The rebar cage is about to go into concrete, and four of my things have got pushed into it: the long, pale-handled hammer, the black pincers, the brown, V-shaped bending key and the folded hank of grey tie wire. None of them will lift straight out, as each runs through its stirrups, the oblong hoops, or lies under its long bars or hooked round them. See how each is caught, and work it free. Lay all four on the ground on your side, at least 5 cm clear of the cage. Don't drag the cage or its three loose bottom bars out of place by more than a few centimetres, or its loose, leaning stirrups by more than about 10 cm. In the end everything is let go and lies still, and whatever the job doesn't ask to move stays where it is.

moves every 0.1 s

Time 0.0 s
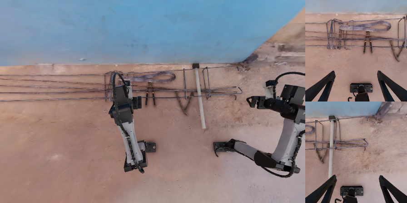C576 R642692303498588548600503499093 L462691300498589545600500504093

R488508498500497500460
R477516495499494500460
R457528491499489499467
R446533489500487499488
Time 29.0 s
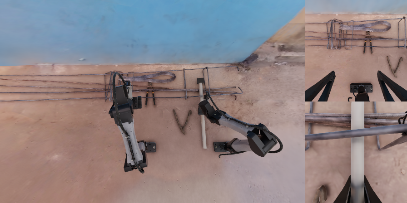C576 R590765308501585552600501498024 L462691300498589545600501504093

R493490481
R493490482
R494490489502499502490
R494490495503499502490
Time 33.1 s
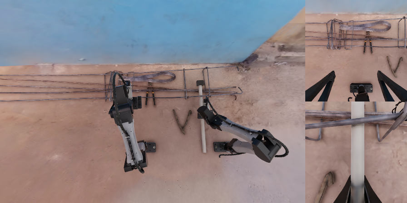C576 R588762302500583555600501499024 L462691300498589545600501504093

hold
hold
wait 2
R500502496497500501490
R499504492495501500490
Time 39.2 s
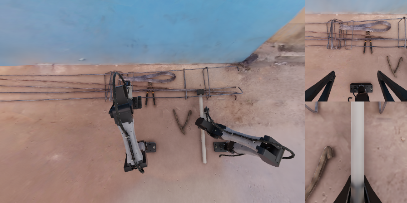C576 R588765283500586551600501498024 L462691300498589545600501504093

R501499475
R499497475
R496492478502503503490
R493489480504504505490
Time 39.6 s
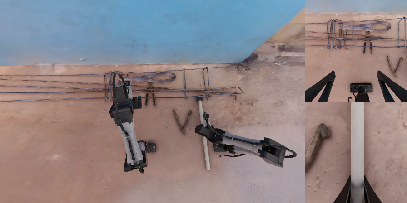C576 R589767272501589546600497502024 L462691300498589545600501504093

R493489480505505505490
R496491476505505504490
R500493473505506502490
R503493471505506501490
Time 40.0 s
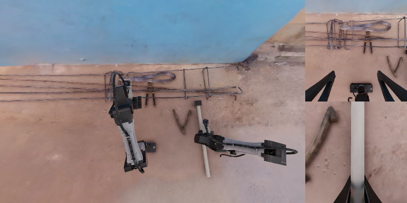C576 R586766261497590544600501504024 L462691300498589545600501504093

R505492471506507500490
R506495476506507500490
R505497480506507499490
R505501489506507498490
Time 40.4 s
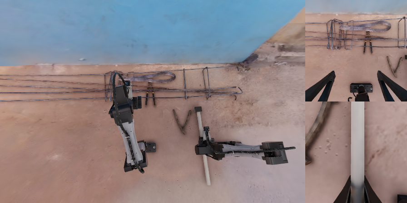C576 R586767250495590544600504503024 L462691300498589545600501504093

R506503494506507497490
R505500501506505497490
R504497504506504497490
R504497505505503497490
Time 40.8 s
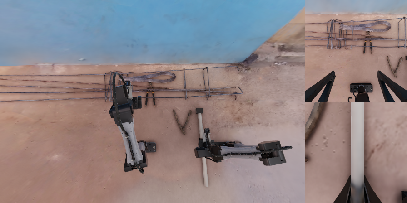C576 R586768248496589545600505498024 L462691300498589545600501504093

R504497505505502496490
R504497505505501496490
R504497505505500496490
R504497505505500496490
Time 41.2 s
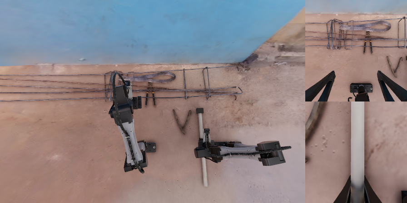C576 R586768248498589545600504497024 L462691300498589545600501504093

R504497505504500497490
R504497505504500497490
R504497505503500498490
R504497504503500498490
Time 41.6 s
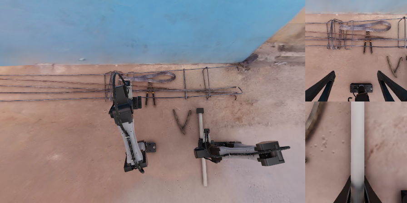C576 R586768248499589546600503497024 L462691300498589545600501504093

R504497504503499498490
R503497504503499499490
R501497504
R500497503
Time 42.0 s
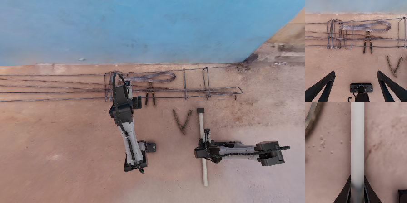C576 R587768249500588547600501497024 L462691300498589545600501504093

R500497503
R500498503502500500528 L500500500500500500460
R500498503502500500528 L500500500500500500460
R500500501500500500525 L500500500500500500467
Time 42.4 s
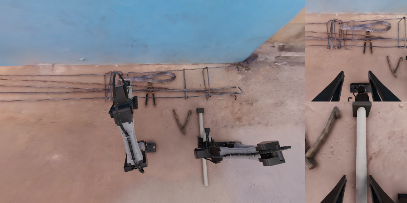C576 R585763253497582557600505498050 L462691300498589545600501504052

R507513489491501497500 L500500500500500500488
R511519485488501496500 L500500500500500500493
R511519484487501496500
R509518484487501496500
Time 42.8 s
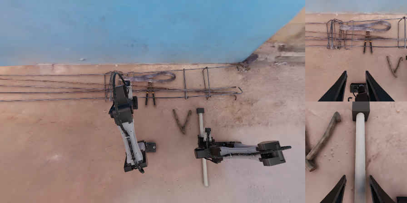C576 R586764254498581558600503499051 L462691300498589545600501504042

R505516483487501497500
R501499486488501499500
R501482490490501499500
R498463504490500499500 L506511501
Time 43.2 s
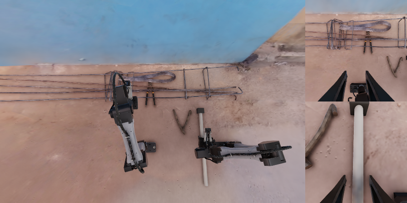C576 R587763252499584554600502498051 L462692300498589545600501504042

R495449517489500500500 L513521502
R496453538485499498500 L521537503499498500500
R498462551482496496500 L526543506501496500500
R497472559479493495500 L526547509502494501500
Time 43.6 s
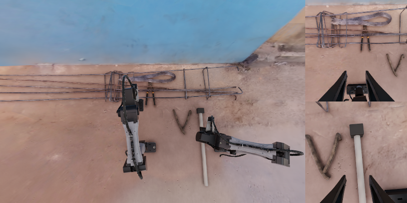C576 R586748269503589546599504487051 L471705299500592540600499501042

R490475559477488497500 L525547512504493501500
R483481560476486500500 L524545514505492501500
R480485561476485503500 L524545515506491501500
R480493562477486505500 L524544516506491501500
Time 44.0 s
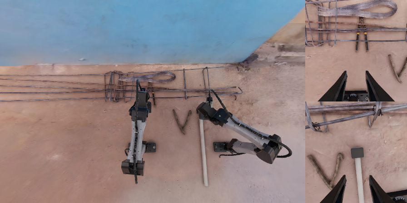C576 R586742294507596529599497488051 L481722299499593538600500502042

R481497563477488506500 L525545516506491501500
R482502564478489507500 L525545516506491500500
R483505564478491507500 L526548516505491500500
R485505556480492507500 L524548515504491500500
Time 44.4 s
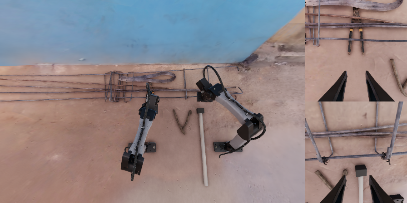C576 R583744321505599512600496493051 L491738301497592538600501505042

R487504547481493507500 L523545515505492500500
R490502528483494506500 L517534514505492500500
R492499515485496506500 L513526513505493500500
R494498498487497505500 L506513511505494501500
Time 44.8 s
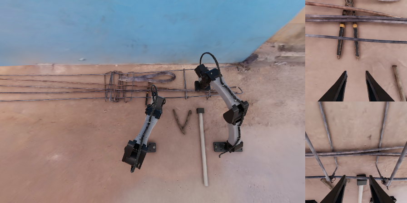C576 R581747336503600502600497497051 L497749303497592539600500508042

R494496490490498505500 L501507508504495501500
R494497486492499505500 L497504504502496502500
R493497490494500506500 L496504501501497502500
R491497493496500506500 L495505499500497502500
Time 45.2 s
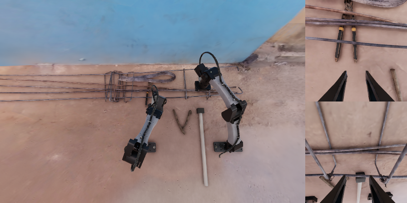C576 R582746334504600497600495498051 L498749305496591542599499510042

R491497494496500506500 L496506499500498502500
R492497496497500506500 L496505498
R493498498498500505500 L497504498
R496500499499500503500 L499502499
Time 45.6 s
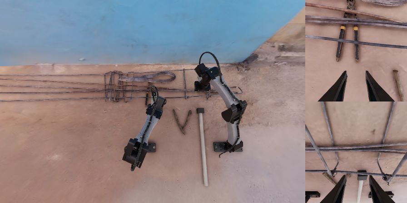C576 R580745333500600495600500498051 L497751304494591542599501512042

hold
hold
hold
R501501502
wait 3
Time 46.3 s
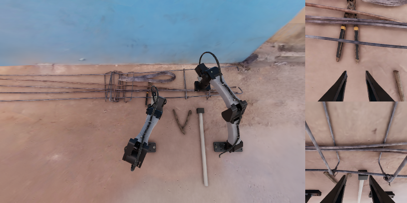C576 R580745333499600494600501498051 L497751304494591542599501512042

R500512501497500500460 L501513506
R500523501494500500460 L501526513499499500500
R500534501492500500466 L500536520
R500539500491499500488 L500536525
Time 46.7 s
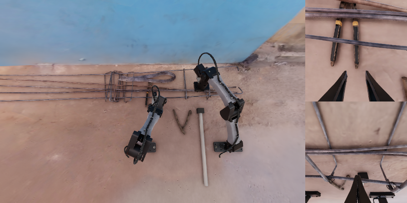C576 R580753333500599488600500498001 L498760306492592538599503513042

R499535499494499500500 L500526523503500499500
R498531499496499501500 L501518519504501498500
R498528498 L503508512504502498500
R498529498 L502502509503502498500
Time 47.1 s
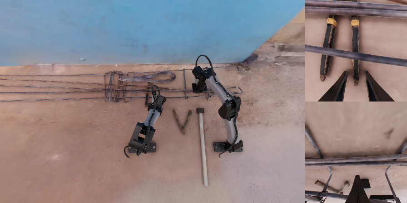C576 R580762333500599484600500499000 L498767310492592540599503514042

R499529498 L501499506502501498500
R499527499 L500499504
R499520499 L500500502
R499513499
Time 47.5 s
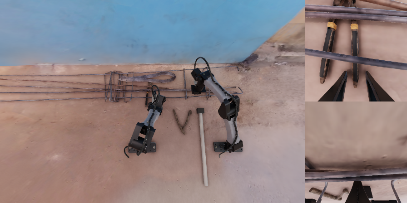C576 R580768333500599485600500499000 L498767311493591541599502514042

R499508498
R500506497
R501506496
R501505495
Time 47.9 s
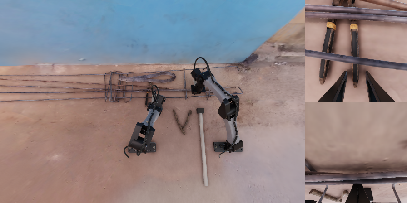C576 R580768334499599485600501499000 L498767311494591541599501513042

R501505495
R501504496
R501504496
R501503501 L500499500500500500460
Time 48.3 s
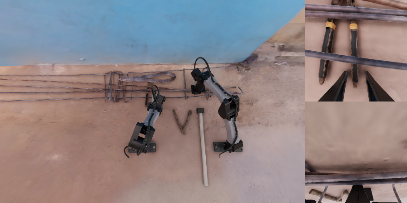C576 R580768333499599485600501499000 L498767311494591541599501513031

R501503506 L499499500500500500460
R501502506 L499499500500500500480
R501502506 L500500500500500500487
R500503505 L501500500500500500487
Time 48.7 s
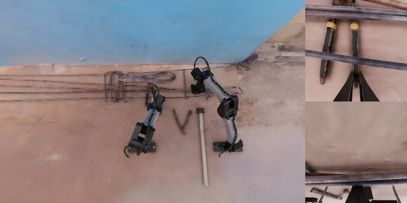C576 R580768334499598482600501499000 L498767311494591541599501513014

R500503505 L500499500500500500487
R500503505 L500500500
R500503505
R500502505
R500503505
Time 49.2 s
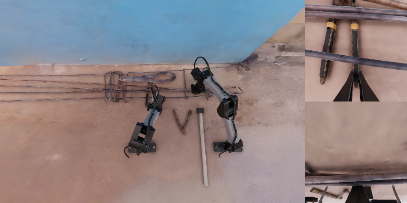C576 R580768333499598482600501499000 L498767311494591541599501513014

R500503505
R500502505
R500502504 L501499491
R500502504 L501498481
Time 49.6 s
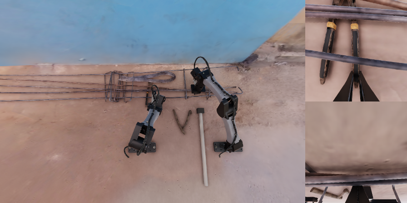C576 R580768333499598481600501499000 L498767311494591541599501513014

R500502504 L501497469
R500502504 L500496459
R500502506503500500500 L501496450
R499502511506500500500 L502495447497499501490
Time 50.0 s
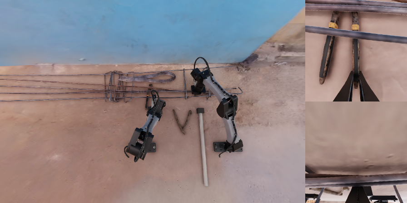C576 R580768330500597476600500498000 L498767304495589545599500512014

R498503514507500501500 L501495446496499500490
R498503517508500501500 L500496444495499501490
R497504519510500501500 L498498442494498501490
R497505523511500501500 L497501438492498502490
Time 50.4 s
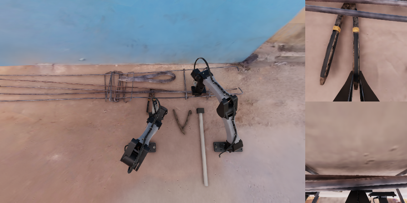C576 R581767328500596473600499498000 L500764294496586550599497512014

R496506524512500501500 L496504434490499502490
R496506525512500501500 L494507432489499503490
R497504518509500501500 L497509433489499504490
R497504519509500501500 L500508439490497505490
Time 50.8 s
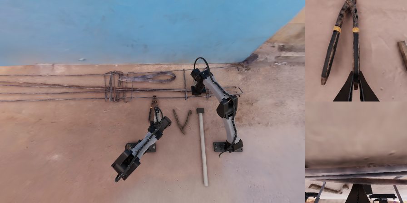C576 R581768330500597475600500499000 L504762278500588548600496507014

R498504519509500501500 L507506444492497505490
R498504519509500501500 L513503448494497505490
R497504519509500501500 L519499452495496504490
R497504519509500501500 L524494458497495503490
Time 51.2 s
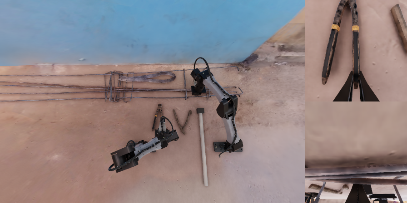C576 R581768330500597475600500499000 L512764261500591542600501500014

R497504519509500501500 L527491461499494501490
R497504519509500501500 L528489463501495500490
R498493515509500501500 L525488460502496499490
R498482511509500501500 L523486459503496499490
